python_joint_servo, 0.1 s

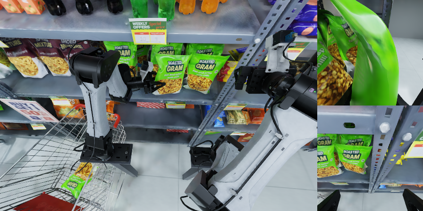R joints -41 38 65 -66 -34 -27, 190 -269 318, 85 0 -52, 2 -100 3, 95. L joints -11 121 34 85 69 -1, 326 7 111, 18 -98 -1, -98 -18 3, 48. Camera -139 3 651, 51 2 -86, 5 -100 0
right.servo_j([-0.718, 0.657, 1.129, -1.157, -0.601, -0.465])
right.gripper.move(0.095)
left.servo_j([-0.194, 2.105, 0.589, 1.487, 1.200, -0.012])
left.gripper.move(0.048)

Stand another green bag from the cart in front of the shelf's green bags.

left.servo_j([-0.182, 2.133, 0.579, 1.491, 1.186, -0.004])
left.gripper.move(0.046)
